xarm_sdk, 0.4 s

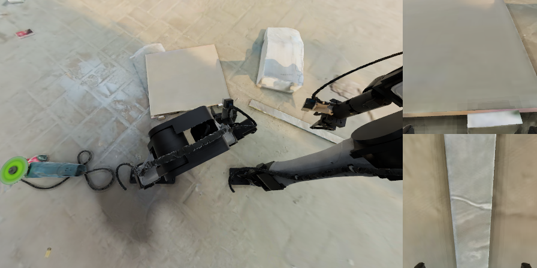R 245 -504 71, -1 0 -100, 89 -45 -1, 69. L 326 -86 25, 92 22 -32, 21 -98 -6, 84. Camera 62 4 550, 24 1 -97, 1 -100 0
right.set_servo_cartesian([245.2, -504.3, 70.7, -179.6, -0.1, 63.3])
right.set_gripper_position(630)
left.set_servo_cartesian([326.2, -85.7, 25.5, -168.7, -70.9, 1.4])
left.set_gripper_position(767)

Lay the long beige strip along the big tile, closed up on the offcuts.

right.set_servo_cartesian([245.1, -504.1, 70.6, -179.6, -0.1, 63.4])
right.set_gripper_position(621)
left.set_servo_cartesian([314.3, -33.8, 81.4, -180.4, -69.7, 15.2])
left.set_gripper_position(850)
